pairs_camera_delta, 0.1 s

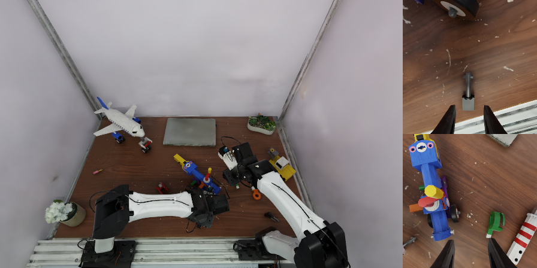R 117 170 821, -29 23 93, 81 -45 37, 40. L 2 350 799, 5 51 86, 94 27 -22, 35. Camera 896, 1 -63 -78

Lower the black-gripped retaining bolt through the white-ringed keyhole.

R: position x=+0 y=+0 z=+0 grip=-1 | L: position x=+0 y=+0 z=+0 rotation rx=+0.0 ry=+0.0 rz=-0.1 grip=-1
